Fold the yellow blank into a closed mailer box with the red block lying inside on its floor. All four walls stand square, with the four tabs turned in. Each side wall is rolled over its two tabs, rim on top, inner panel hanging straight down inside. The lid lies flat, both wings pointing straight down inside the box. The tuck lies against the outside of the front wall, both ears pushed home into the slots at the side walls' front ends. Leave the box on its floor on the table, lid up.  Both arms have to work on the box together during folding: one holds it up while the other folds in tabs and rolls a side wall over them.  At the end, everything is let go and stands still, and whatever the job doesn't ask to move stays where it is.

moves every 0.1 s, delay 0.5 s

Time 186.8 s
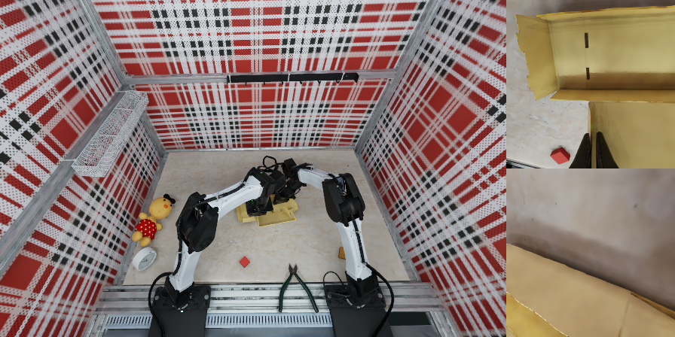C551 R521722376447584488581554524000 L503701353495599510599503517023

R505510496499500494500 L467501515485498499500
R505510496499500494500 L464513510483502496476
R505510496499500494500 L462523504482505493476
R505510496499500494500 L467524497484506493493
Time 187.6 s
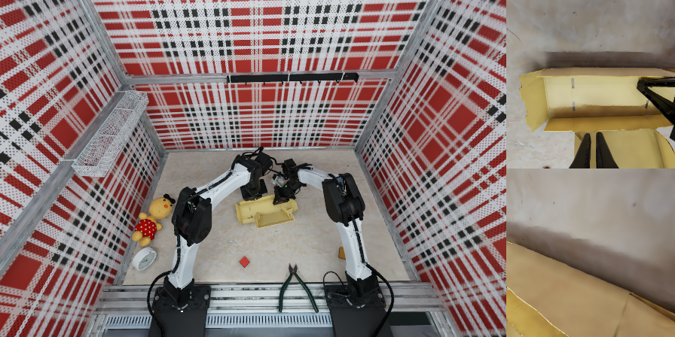C551 R521722376447584488581554523000 L497697370513599510596485523000

R505510496499500494500 L480527500485508486500
R505510496499500494500 L484524499485508486500
R505510496499500494500 L492523491487507490500
R505510496499500494500 L498523484488506495500
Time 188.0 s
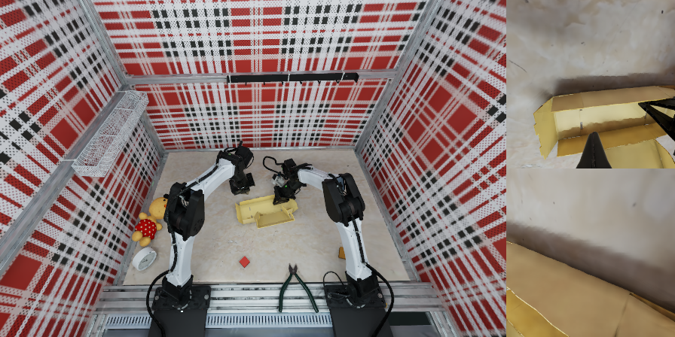C551 R521722376447584488581554524000 L487700381530595509593469521000

R505510496499500494500 L501520477488505498500
R505510496499500494500 L502524472487505500500
R505510496499500494500 L500527469486504501500
R505510496499500494500 L499530467485503502500
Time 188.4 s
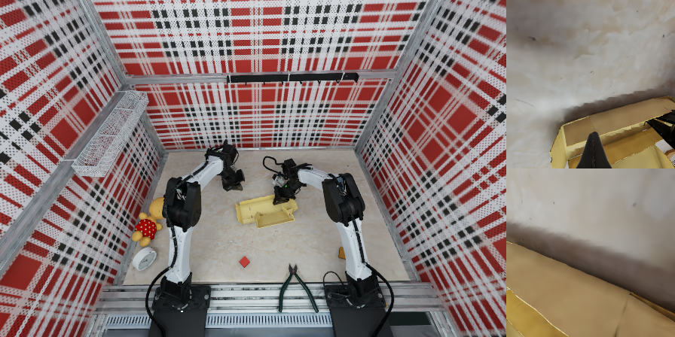C551 R521722376447584488581554524000 L482706388541591505589458519000

R505510496499500494500 L498527468484503502500
R505510496499500494500 L498526469485503503500
R505510496499500494500 L498526469485503503500
R505510496499500494500 L497527468485503503500
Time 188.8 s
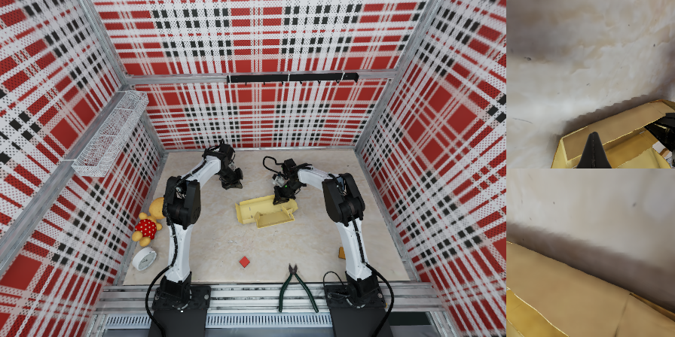C551 R521722376447584488581554524000 L483707390545589507588455516000

R505510496499500494500 L497528466485503503500
R505510496499500494500 L496527466485502503500
R505510496499500494500 L496524467485502503500
R505510496499500494500 L496520469485502503500
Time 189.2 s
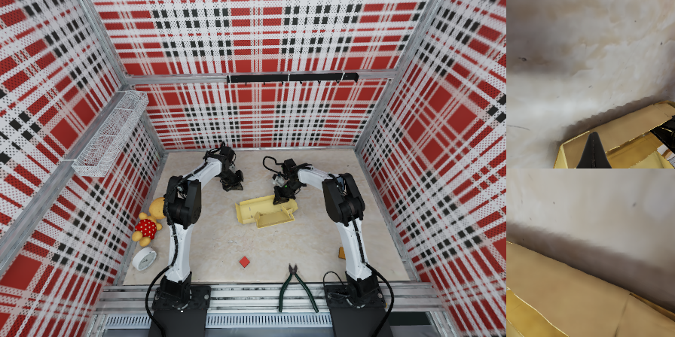C551 R521722376447584488581554524000 L484710390545589506588454516000

R505510496499500494500 L496517470485502503500
R505510496499500494500 L496517469485502503500
R505510496499500494500 L496517469485502503500
R505510496499500494500 L496516470485502503500
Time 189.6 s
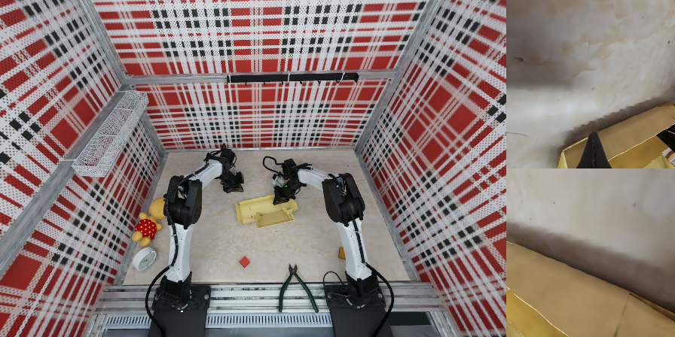C551 R521722376447584488581554524000 L484713389545589506588455516000

R505509496499500494500 L495513473487502503500
R505510496499500494500 L495507479490501502500
R505510496499500494500 L496502485493501502500
R505510496499500494500 L497499490496500501500
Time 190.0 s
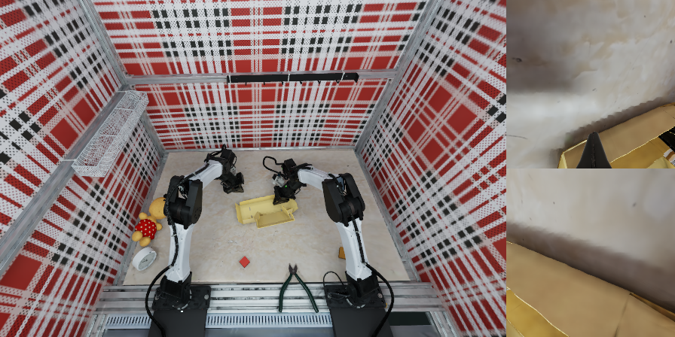C551 R521722376447584488581554524000 L484714388545589505588455516000

R505510496499500494500 L498499495
R505510496499500494500 L499498498
R505509496499500494500 L500497501
R505510496499500494500 L500497502
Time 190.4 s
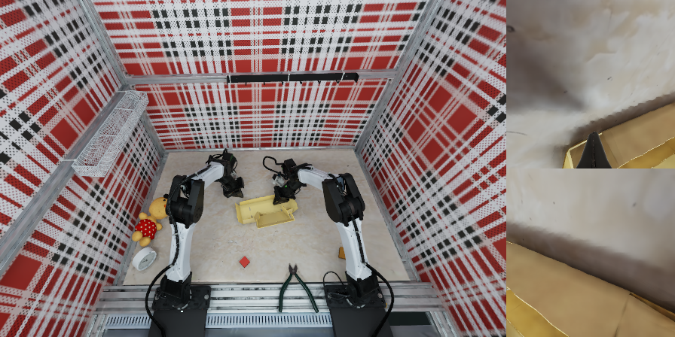C551 R521722376447584488581554524000 L483717383544590496589458519000

R505510496499500494500 L500497502
R505510496499500494500 L500497502
R505509496499500494500 L500497502
R505510496499500494500 L500497502
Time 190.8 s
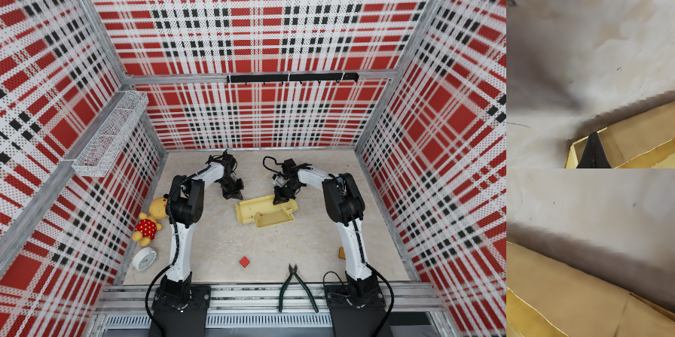C551 R521722376447584488581554524000 L483718381543590493589459520000

R505510496499500494500 L500497502
R505510496499500494500 L500498502
R505510496499500494500 L500498501
R505510496499500494500 L500498501
R505510496499500494500 L500498501
R505510496499500494500 L500497501
R505510496499500494500 L500498501
R505510496499500494500 L501498492
R505510496499500494500 L503498483501500498500
R505510496499500494500 L506497478
R505510496499500494500 L511495483502500498500
R505510496499500494500 L512495491503500498500
R505510496499500494500 L513497495
R505510496499500494500 L511499496
R505509496499500494500 L511499497
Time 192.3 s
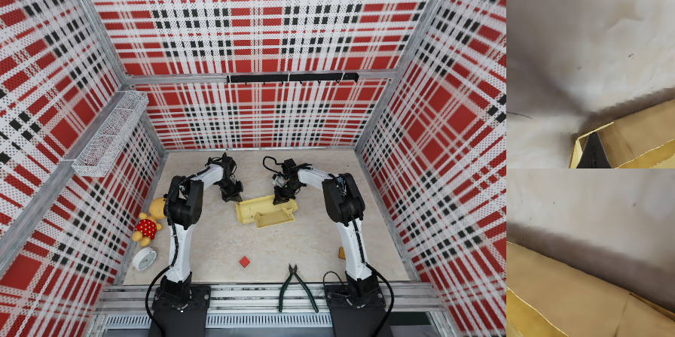C551 R521722376447584488581554524000 L482718375543590492589460520000

R505510496499500494500 L509498498
R505510496499500494500 L510498500502498499500
R505510496499500494500 L510498501504498500500
R505510496499500494500 L511498501505497500500
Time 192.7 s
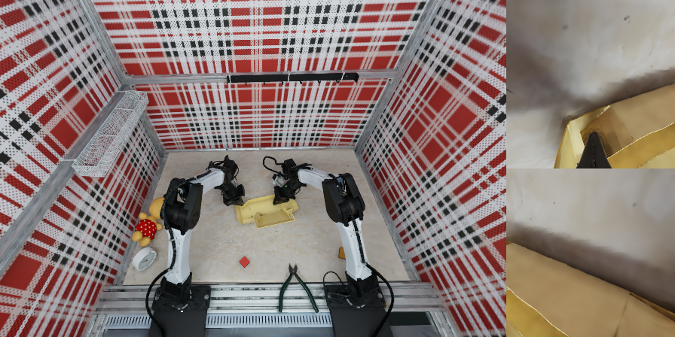C551 R521722376447584488581554524000 L485717372543590493589458519000

R505510496499500494500 L510498502505498500500
R505510496499500494500 L508498502504498500500
R505510496499500494500 L506499502503499500500
R505510496499500494500 L504499503
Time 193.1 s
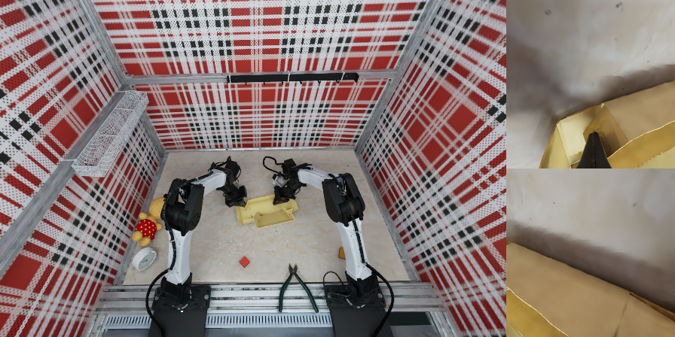C551 R521722376447584488581554524000 L488717371544590494589458519000

R505510496499500494500 L502499503
R505510496499500494500 L501499504
R505510496499500494500 L501499503
R505510496499500494500 L501499502
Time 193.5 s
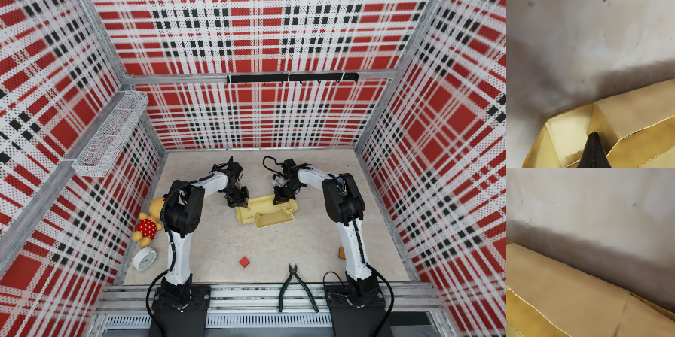C551 R521722376447584488581554524000 L490717370544590497588458519000

R505510496499500494500
R505510496499500494500
R505510496499500494500
R505510496499500494500
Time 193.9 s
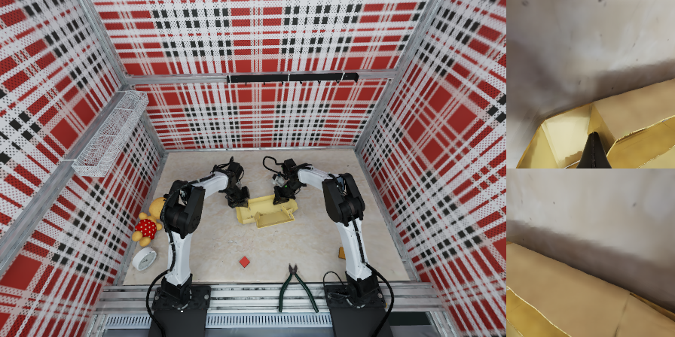C551 R521722376447584488581554524000 L490717371544590498588457519000

R505510496499500494500 L493485497
R505510496499500494500 L486469494
R505510496499500494500 L483466481504498500500
R505510496499500494500 L482471469509496501500
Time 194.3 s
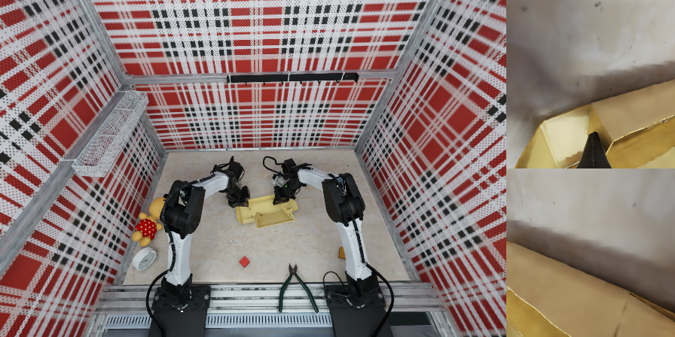C551 R521722376447584488581554524000 L490717371543590499588458519000

R505510496499500494500 L484485469508495502500
R505509496499500494500 L493495471510493502500
R505510496499500494500 L502501474513493502500
R505510496499500494500 L504504475512493502500
R505510496499500494500 L505500478514492501500
